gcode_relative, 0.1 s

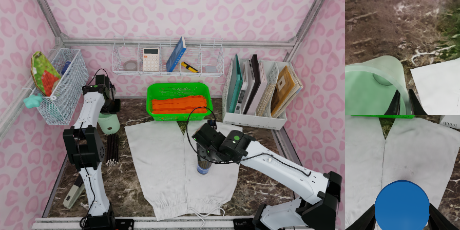R 244 -104 202, 50 3 -86, 5 -100 -1, 70. L 504 345 148, 38 1 -92, 3 -100 0, 13. Camera -128 40 876, 64 0 -77, 0 -100 -1

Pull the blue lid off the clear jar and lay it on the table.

T1 G91 G1 X0.0 Y-0.5 Z0.0 A0.0 B0.0 C0.0 S29.7
T2 G91 G1 X4.8 Y0.5 Z-0.9 A0.0 B0.0 C0.0 S0.0
